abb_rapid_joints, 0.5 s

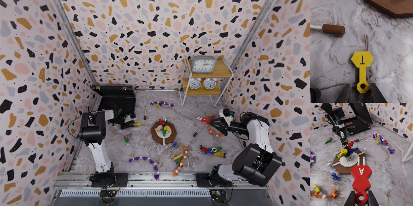R joints -33 80 65 -83 -68 -95, 256 -284 238, 45 81 -37, 86 -50 -5, 15. L joints 4 115 65 -32 44 82, 369 212 17, 15 -70 -70, -98 -18 -4, 30. Camera -129 62 879, 64 -2 -77, 0 -100 2
T_ROB_R: MoveAbsJ [-33.1,80.3,64.6,-83.1,-67.7,-95.3], vmax, fine, tool0;
T_ROB_R: g_MoveTo 14.7;
T_ROB_L: MoveAbsJ [3.9,115.1,64.5,-31.6,44.0,81.7], vmax, fine, tool0;
T_ROB_L: g_MoveTo 29.5;

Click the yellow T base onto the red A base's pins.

T_ROB_R: g_MoveTo 0.0;
T_ROB_L: MoveAbsJ [4.1,115.1,64.2,-31.5,43.4,82.1], vmax, fine, tool0;
